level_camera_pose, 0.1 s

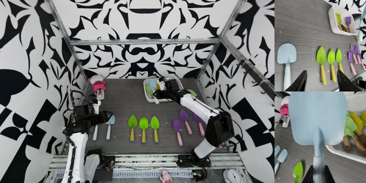R 134 702 530, -51 69 52, 86 39 33, 20. L -187 686 352, 50 62 60, 81 -58 -7, 55. Camera 895, 0 78 62, 100 0 0
R534676382449569552586539533020 L453672338550562560581442493055

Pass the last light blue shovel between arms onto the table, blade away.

R515665373423549542561576524000 L458664334559540570551414507056
